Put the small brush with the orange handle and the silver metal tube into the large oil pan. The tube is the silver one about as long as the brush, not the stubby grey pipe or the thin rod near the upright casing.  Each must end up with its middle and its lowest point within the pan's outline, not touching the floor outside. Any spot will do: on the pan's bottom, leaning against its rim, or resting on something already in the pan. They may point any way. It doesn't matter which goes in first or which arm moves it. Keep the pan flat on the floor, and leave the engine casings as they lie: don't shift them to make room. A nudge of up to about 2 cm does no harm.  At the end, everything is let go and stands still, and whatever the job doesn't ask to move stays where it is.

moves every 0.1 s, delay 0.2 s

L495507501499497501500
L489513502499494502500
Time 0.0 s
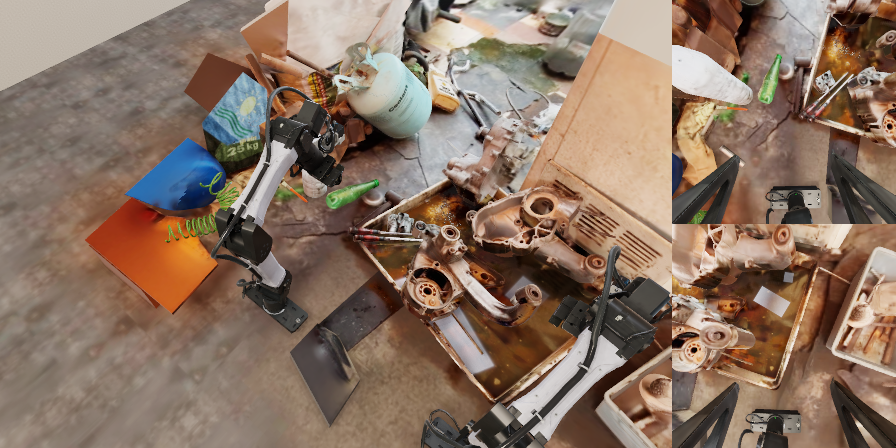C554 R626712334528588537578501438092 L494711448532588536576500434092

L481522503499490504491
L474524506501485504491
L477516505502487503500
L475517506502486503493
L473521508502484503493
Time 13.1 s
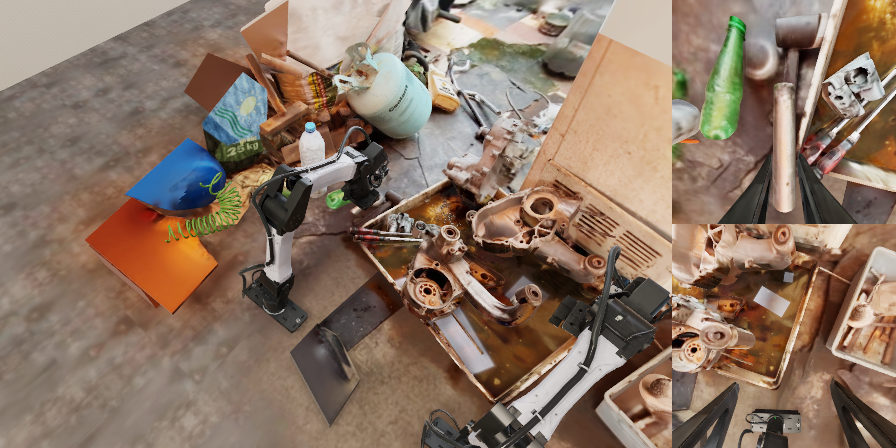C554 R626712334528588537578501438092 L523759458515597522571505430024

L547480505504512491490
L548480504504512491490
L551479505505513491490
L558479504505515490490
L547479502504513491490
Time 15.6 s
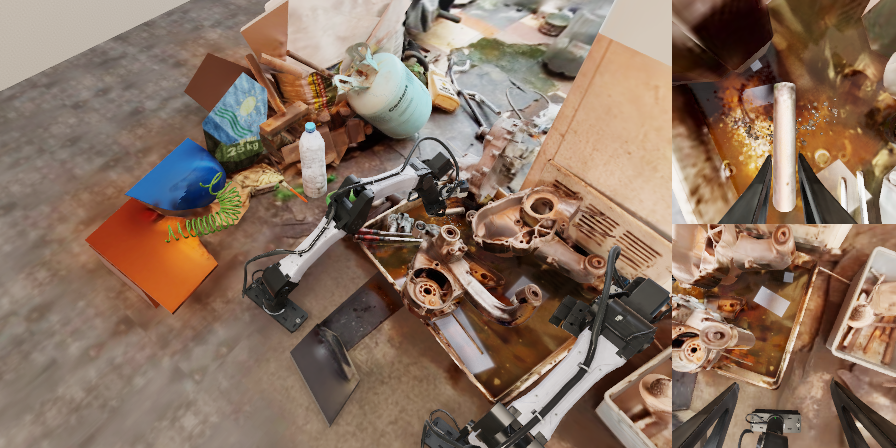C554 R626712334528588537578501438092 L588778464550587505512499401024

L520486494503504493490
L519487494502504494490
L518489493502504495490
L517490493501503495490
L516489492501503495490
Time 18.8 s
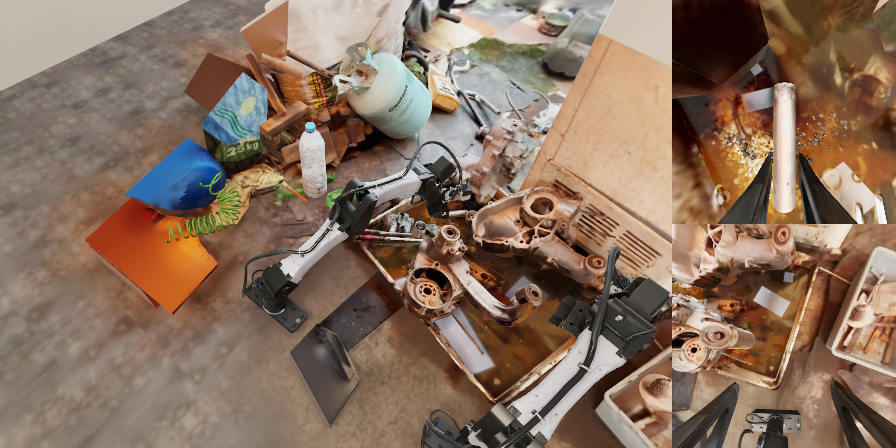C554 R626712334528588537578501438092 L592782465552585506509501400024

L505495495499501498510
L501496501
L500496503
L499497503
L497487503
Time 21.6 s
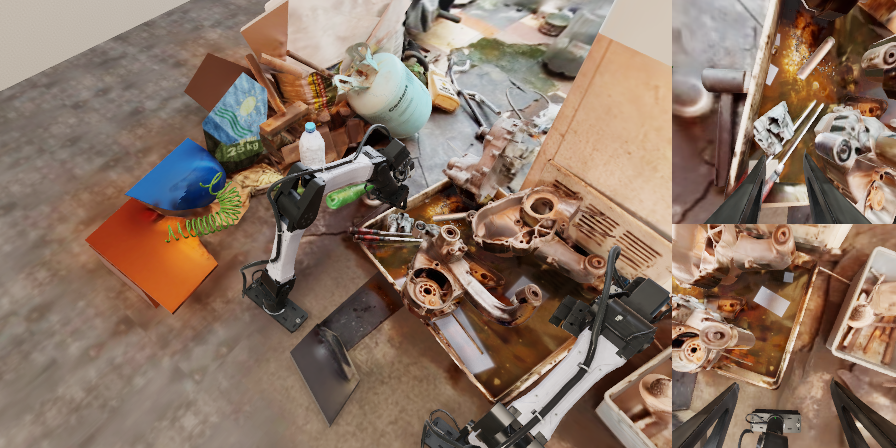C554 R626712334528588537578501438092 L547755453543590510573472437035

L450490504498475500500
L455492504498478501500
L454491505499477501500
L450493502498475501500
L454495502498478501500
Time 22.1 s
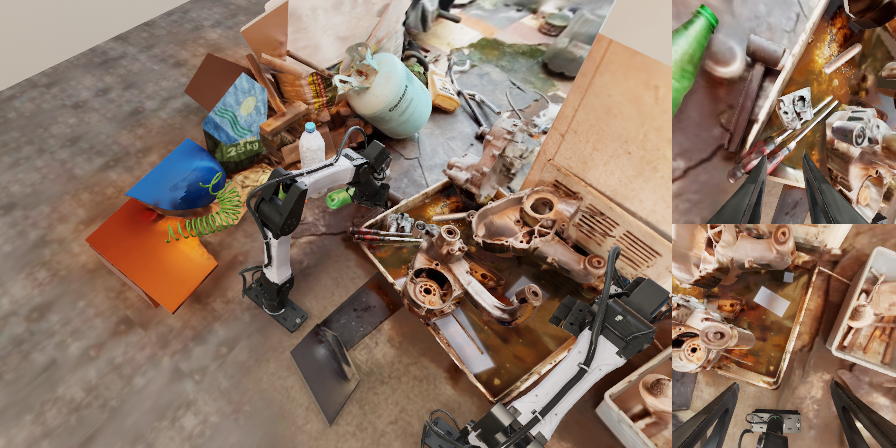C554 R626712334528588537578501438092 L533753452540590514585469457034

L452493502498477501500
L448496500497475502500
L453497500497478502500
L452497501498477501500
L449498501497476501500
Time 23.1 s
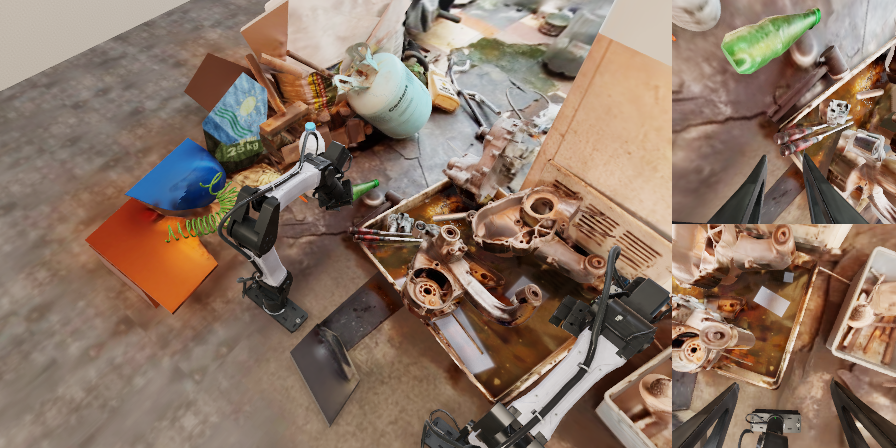C554 R626712334528588537578501438092 L505752452533592522594465504034

L452504508497477501495
L457504506498480501500
L458504508498479500500
L457505511497478500500
L462504510498480500500
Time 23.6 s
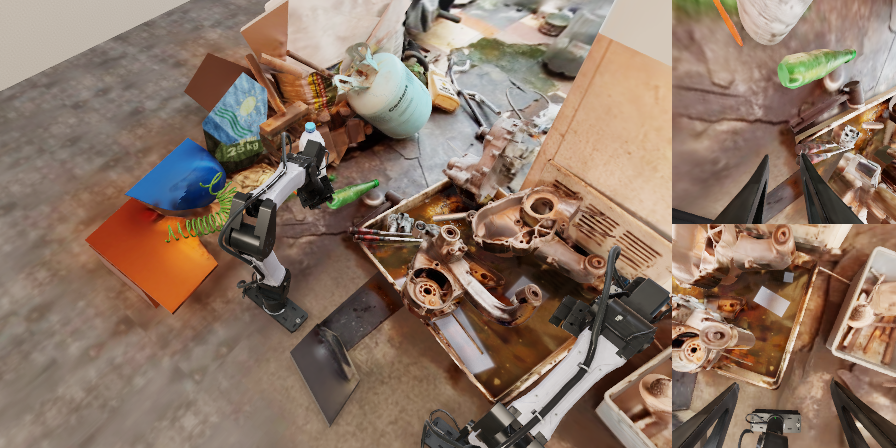C554 R626712334528588537578501438092 L490754456528593525589465529030

L464506514497480499500
L463510518497478498500
L466510516497481499500
L468508518497482499500
L467508523498482499500
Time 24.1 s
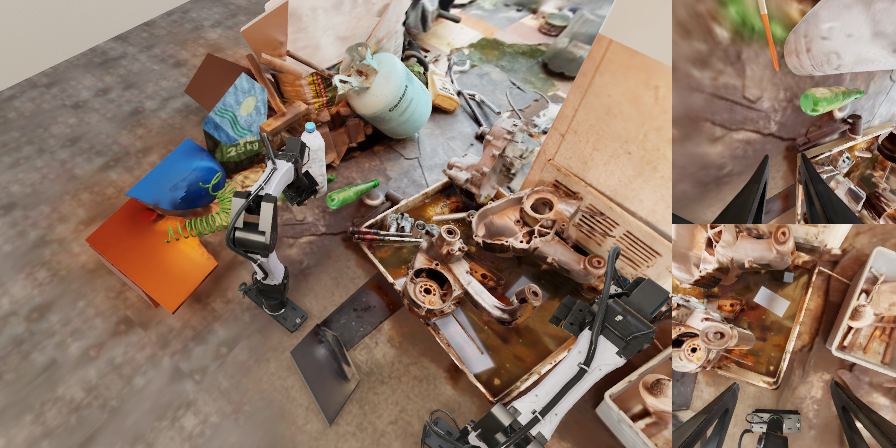C554 R626712334528588537578501438092 L478756463524593529579464550030

L470505524499484499500
L471503527501489500500
L471503531502493500500
L474502527502495501500
L476504526502497501500
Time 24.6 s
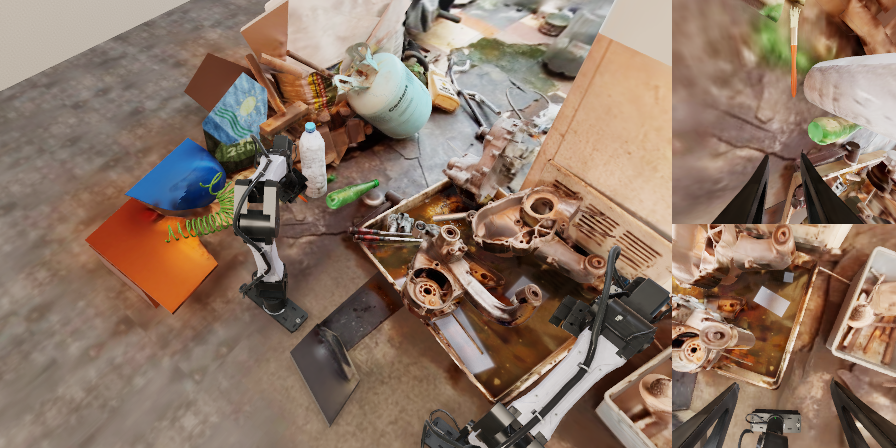C554 R626712334528588537578501438092 L469762471521594528569465564030

L477504530502499501500
L476506534502499502500
L477508532502499502500
L481506528502499502500
L482504525503499502500
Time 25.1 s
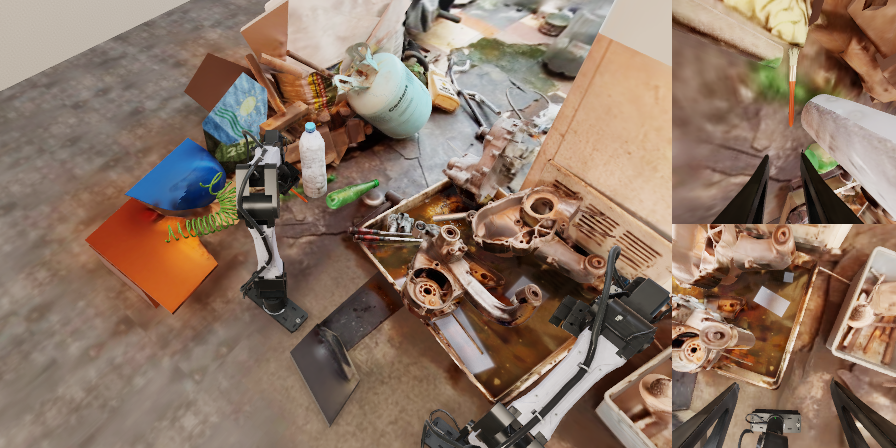C554 R626712334528588537578501438092 L463768483521594528567466565030

L484500518503498502500
L485500516502498502500
L485499515502498502500
L485499515502498502500
L485499512502498502500
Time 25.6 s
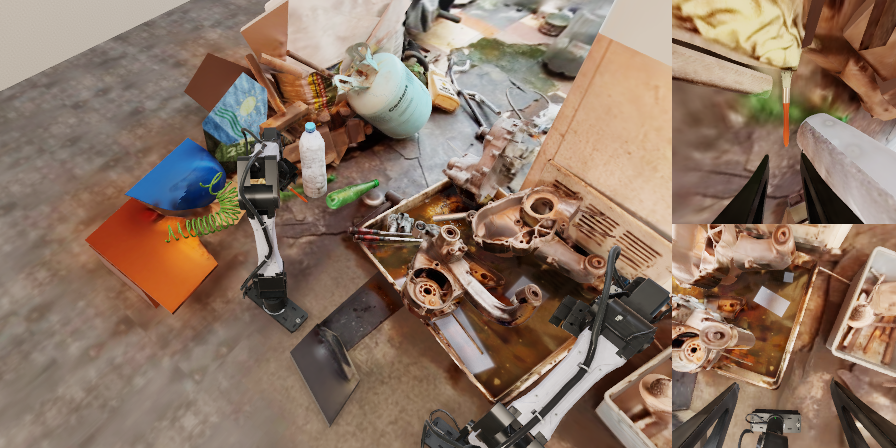C554 R626712334528588537578501438092 L461772491521594528568465565030

L486498512502498502500
L485498512502498502500
L485498512502497502500
L485498512502497502500
L486497509502497502500
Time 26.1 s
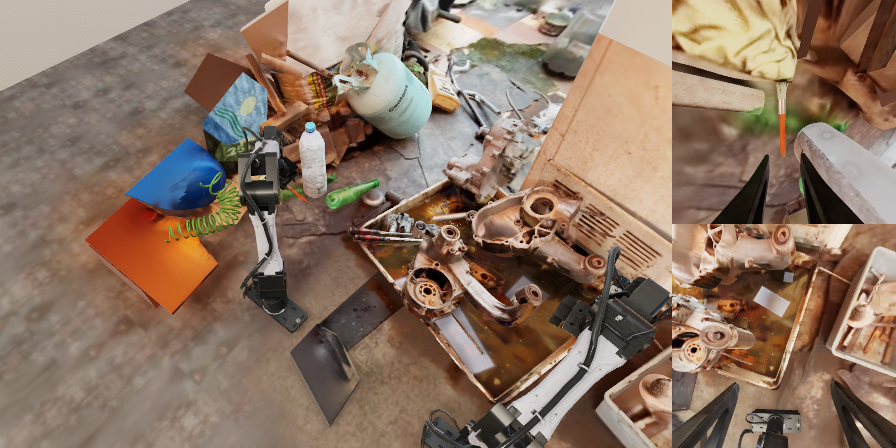C554 R626712334528588537578501438092 L461774494521594528568465565030

L486495507502497502500
L486494505502497502500
L486494505502497502500
L486495504501497502500
L486494504501497502500
L486494504501497502500
L486495503501497502500
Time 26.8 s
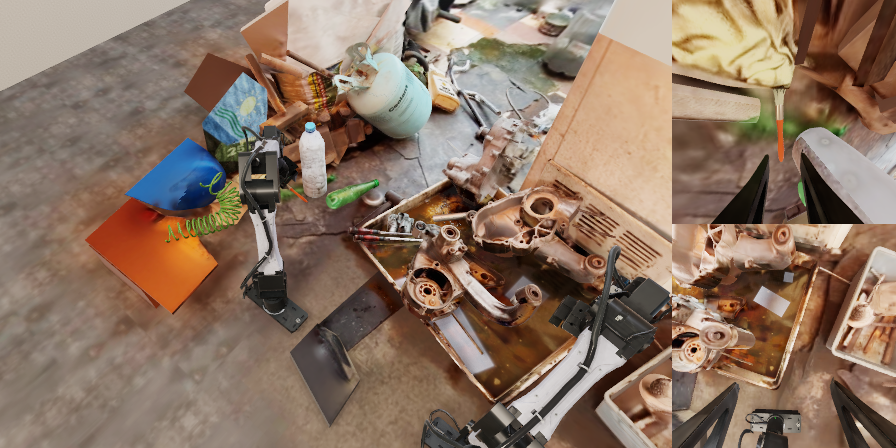C554 R626712334528588537578501438092 L461775496521593528568465564030

L486495503501497502500
L486496502501497502500
L486496502501497502500
L486496502501497502500
L486496502501497502500
L486496502501497502500
L488496502
L493496502
L496496502
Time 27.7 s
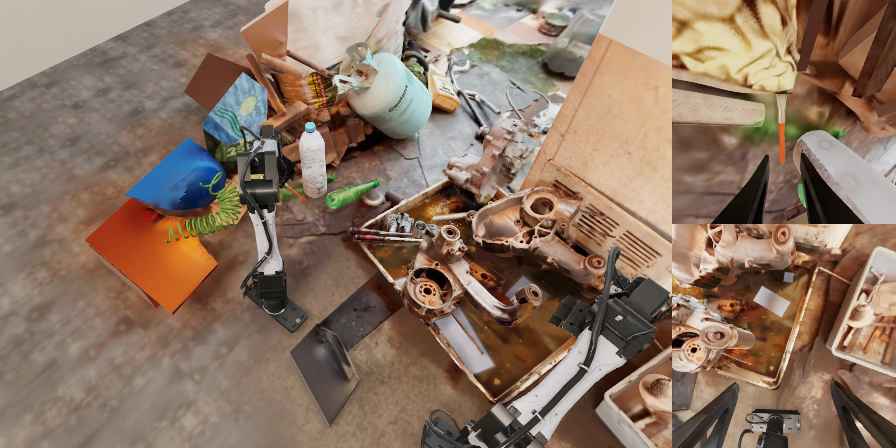C554 R626712334528588537578501438092 L459774496521593529567465565030

L498497501
L498497501
L498497500
L498497500
L498497500
L498498500
L498498500
L498498500
L498497500
L498497500
L498497500
L500505502
L501513504500501500500
L503521506
L505528503
L505526500496500499500
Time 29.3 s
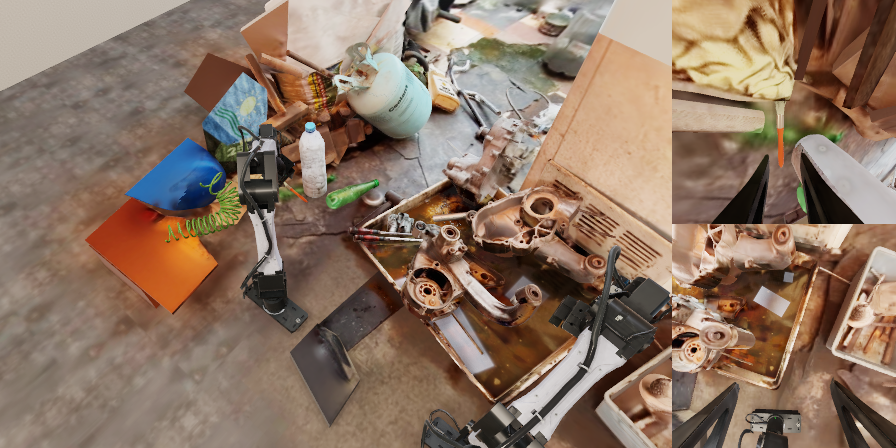C554 R626712334528588537578501438092 L458774499520593532567463565030

L506523498496500499500
L507521498497501499500
L508520499
L508517497497500499500
L508517495496500499500
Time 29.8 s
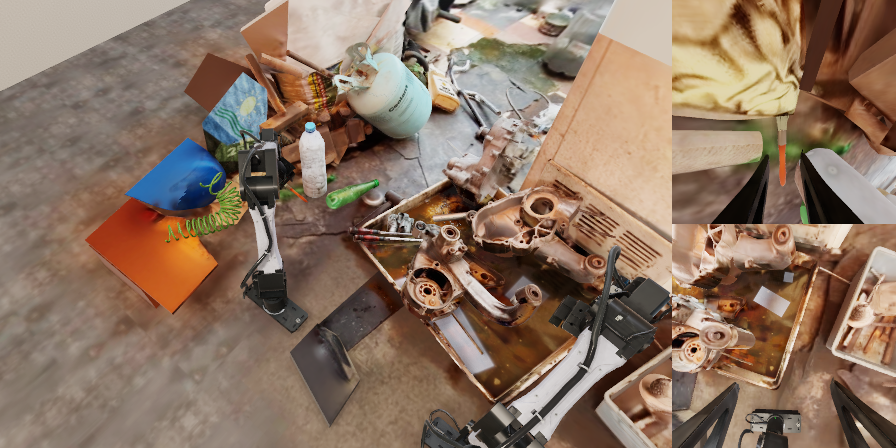C554 R626712334528588537578501438092 L457781501520593532567464565030

L507517496497500499500
L508518497497500499500
L508518496497500499500
L509517495496500499500
L509515494496500499500
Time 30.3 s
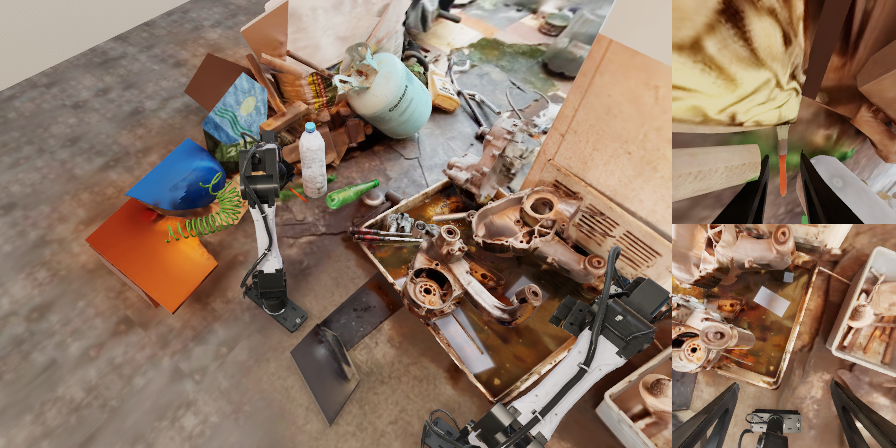C554 R626712334528588537578501438092 L457783502520593532567463565030

L509513494497500499500
L509511494497500499500
L509510494497500499500
L509511493497500499500
L509511493497500499500
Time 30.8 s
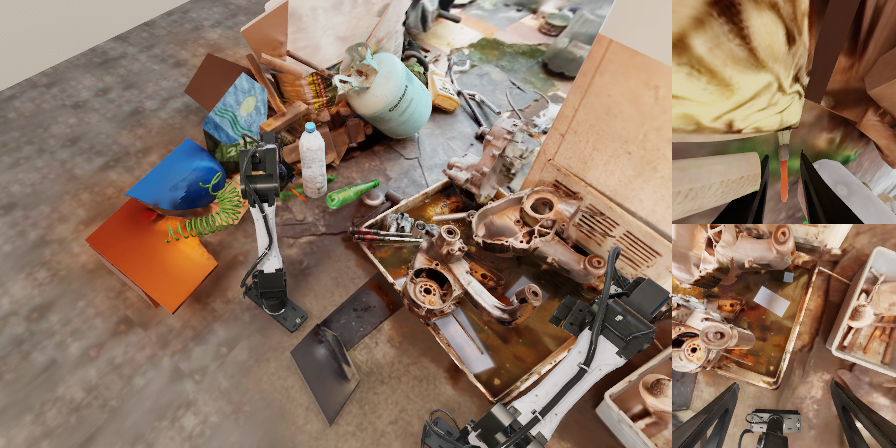C554 R626712334528588537578501438092 L457785503520593532567464565030

L509511493496500499500
L509511492496500499500
L509511493496500499500
L509511493496500499500
L509511493496500499500
L509511493496500499500
L509511493496500499500
L507509493497500499500
L504506494
L503506494
L503505494
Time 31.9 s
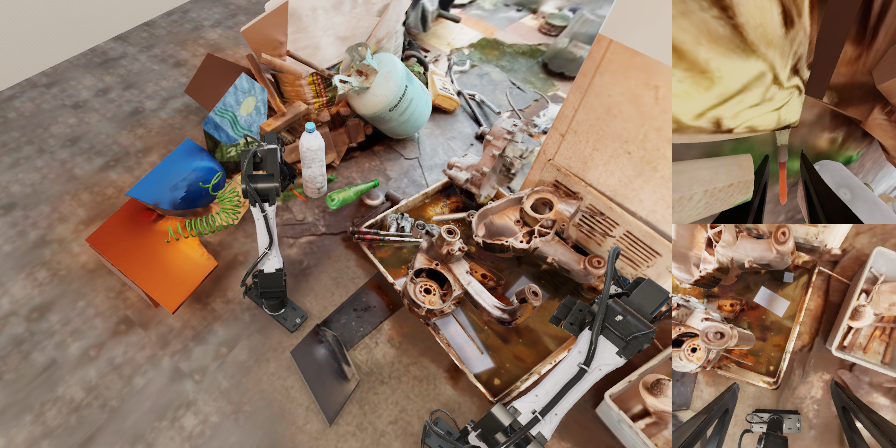C554 R626712334528588537578501438092 L459786502520593531567464565030

L503505494
L502506494
L502506494
L501506494
L501505494
L502505494
L502505494
L501506494
L501506494498500499487
L502507494498500499487
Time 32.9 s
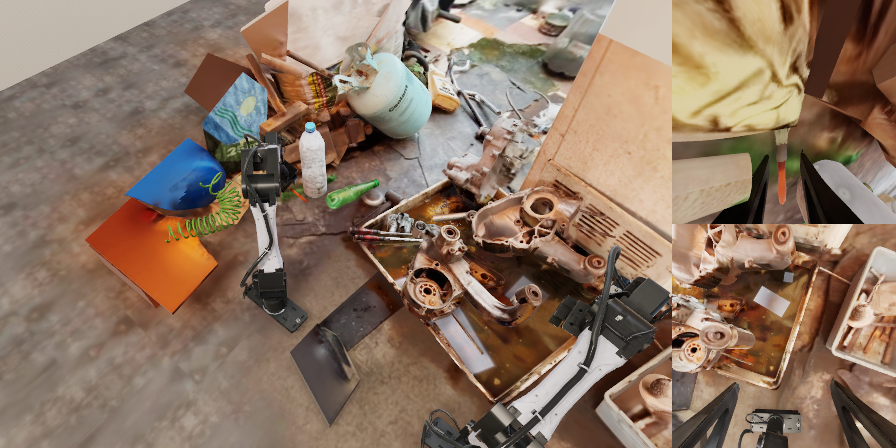C554 R626712334528588537578501438092 L459786502520593530567464565030

L502508494498500500491
L501508494
L501508494
L501508494
L501507495
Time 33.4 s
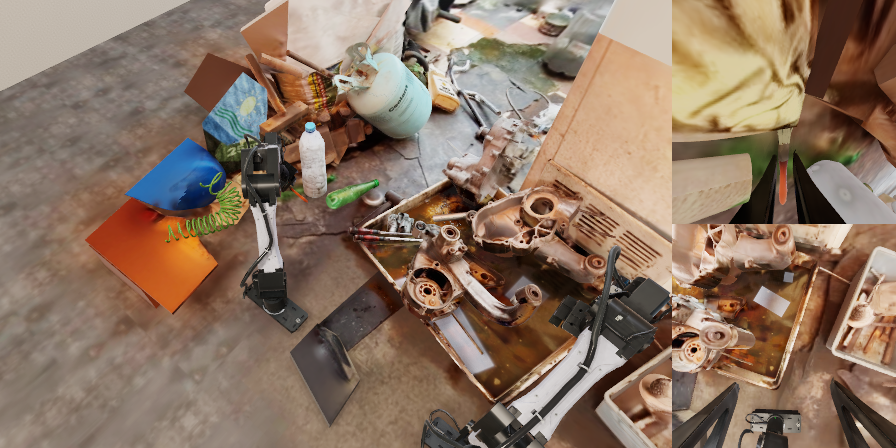C554 R626712334528588537578501438092 L459786502520593530567464565015

L501507495
L501506495
L501506495
L501505495
L501505495
L501505495
L501505495
L501506495
L501506495
L501505495
L501506495
L501506495499500499495
L501505495499500500495
L501505494498500500495
L501505494498500500495
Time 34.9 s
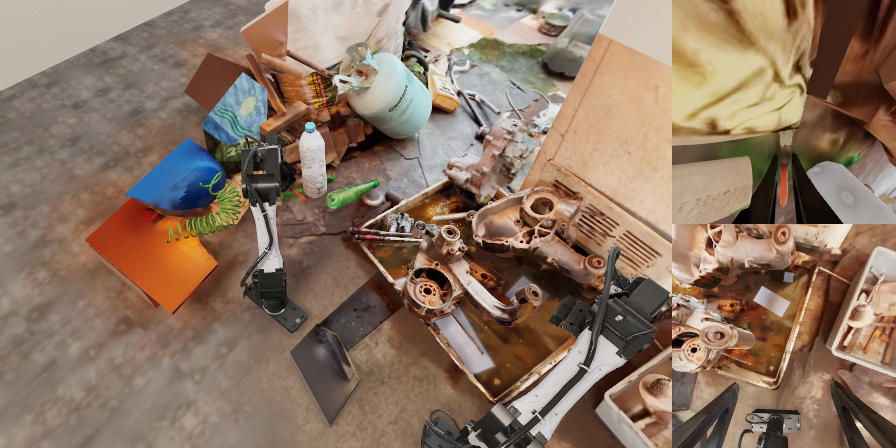C554 R626712334528588537578501438092 L459787502520593530567464565012

L501505495498500499495
L501505495498500499506
L501505495
L501505495
L501505494
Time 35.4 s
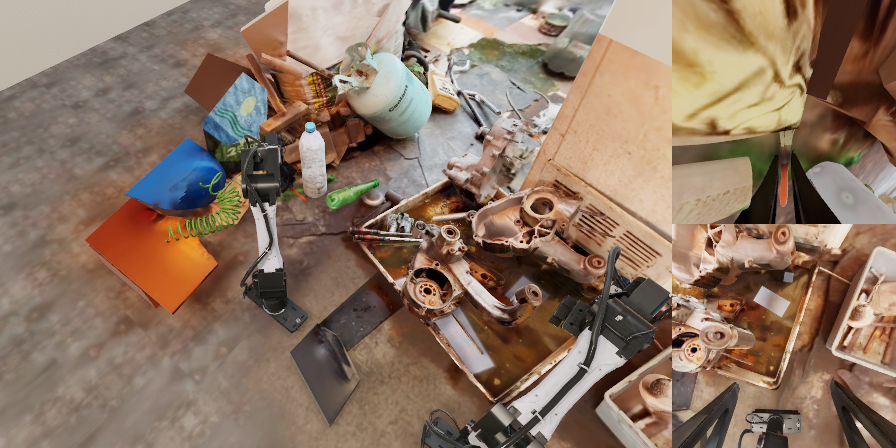C554 R626712334528588537578501438092 L459787502520593530567464565011

L501505495
L500505495
L500505495
L500505495
L500505495
L500505495
L500505495
L501505495
L500505495
L500496491
L500488487
L499473484
L498458484
L498441485504500500500
L498427487509500501500
L502427478511500501500
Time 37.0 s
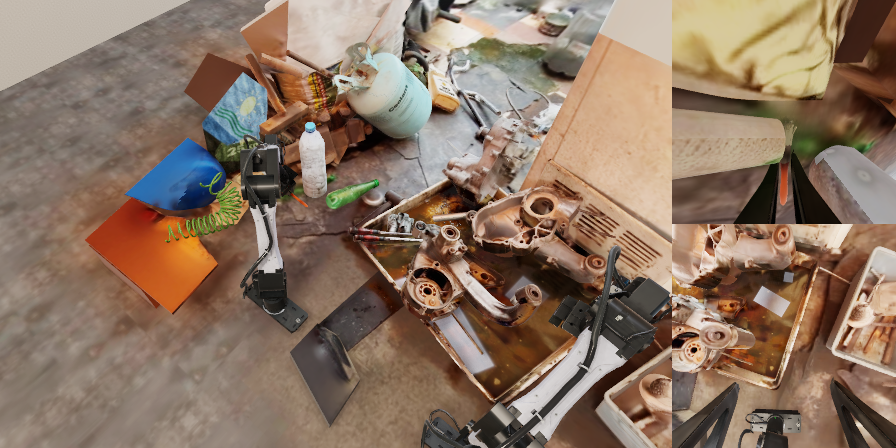C554 R626712334528588537578501438092 L460784494521595521566470568011

L505436470510500501500
L511452466507500500500
L517463468506500500500
L517470474506500500500
L520473476506499500500
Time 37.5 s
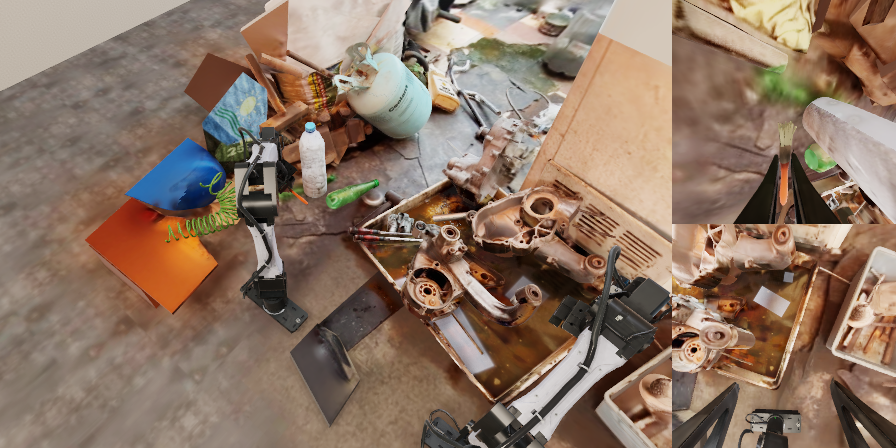C554 R626712334528588537578501438092 L462765481521594526567467567011

L523475477506499501500
L523477479505499501500
L525478480505498500500
L527480481505497500500
L524481484505497500500
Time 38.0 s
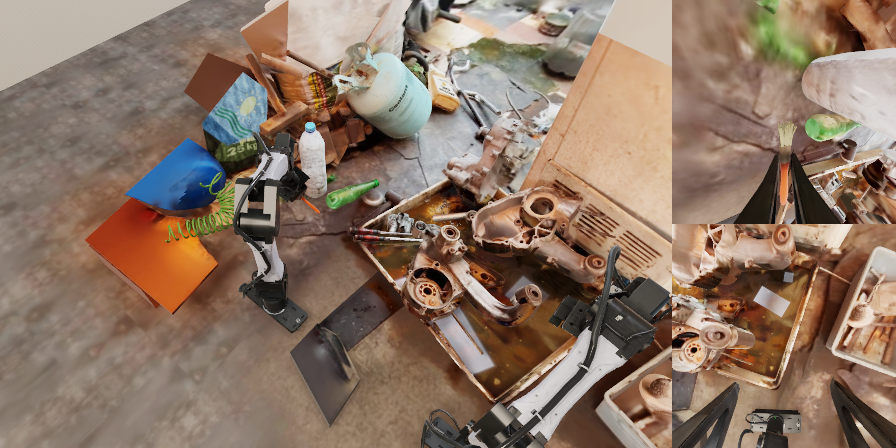C554 R626712334528588537578501438092 L472760469522594526569466564011

L525482485505496500500
L527483484505496500500
L523484487505496500500
L525483491506499500500
L529483493506503501500
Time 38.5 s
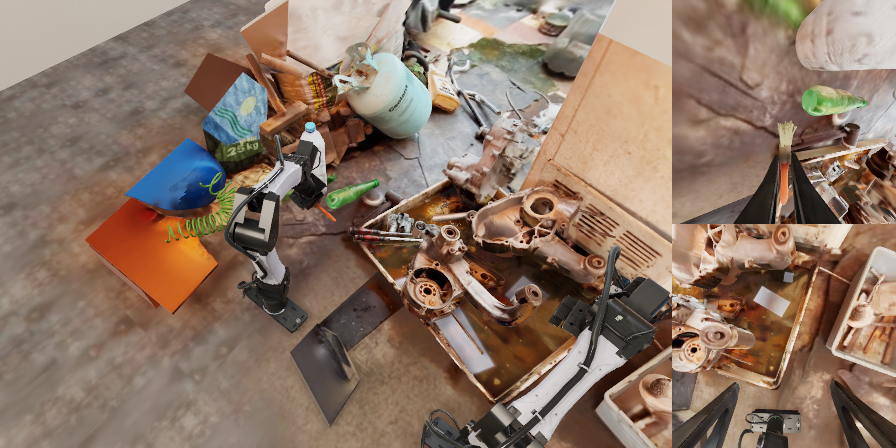C554 R626712334528588537578501438092 L485759460522594526570467563011

L527484495507504501500
L530483501508506501500
L534482506508508502500
L534481509508509501500
L537479517509510501500
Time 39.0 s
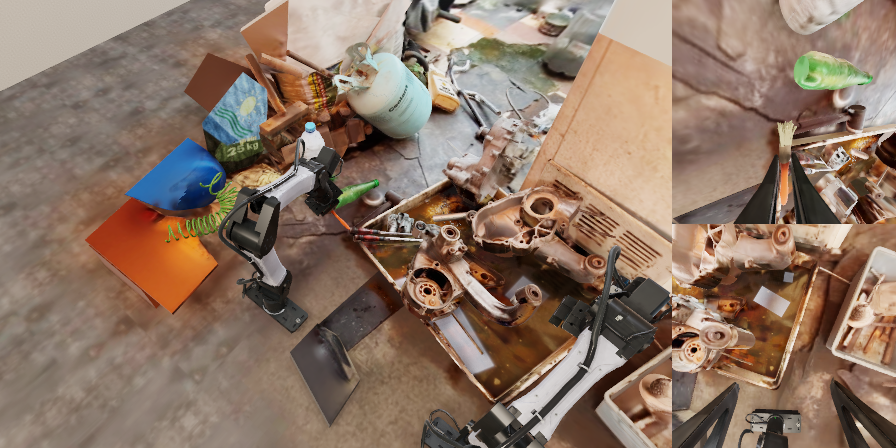C554 R626712334528588537578501438092 L497759453521595525576469557011

L540478522510511500500
L539478522510511500500
L539479525510513500500
L541478529511514501500
L539478528511514500500
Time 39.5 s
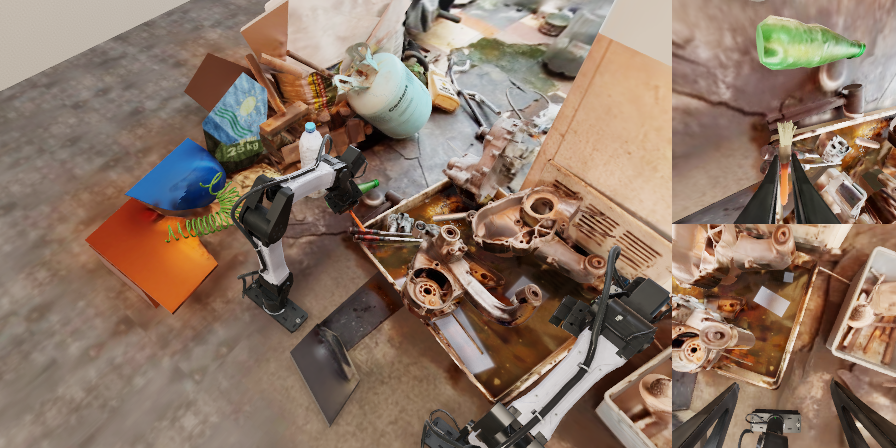C554 R626712334528588537578501438092 L511759455520595523585471545011

L539480526510515501500
L541479527510515501500
L537479524509514501500
L538481522509515501500
L540481521509516501500
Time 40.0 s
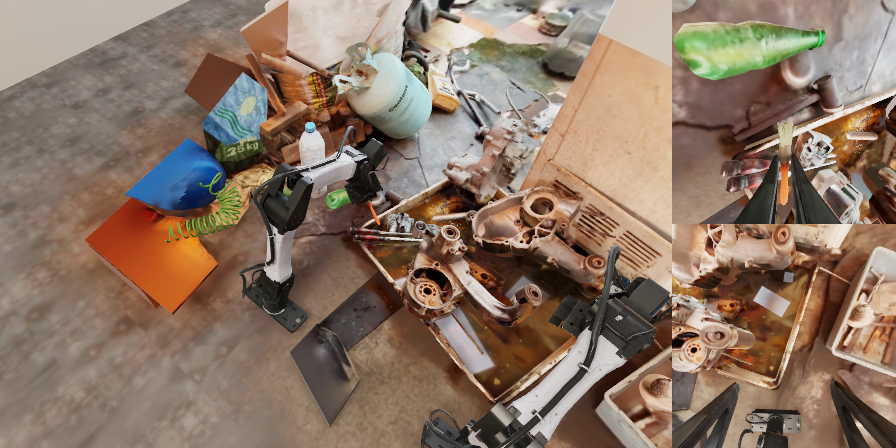C554 R626712334528588537578501438092 L527759463521595524592472529011

L537481520509514500500
L538482517509515500500
L541481517509515500500
L535481515509513500500
L536483512509514500500
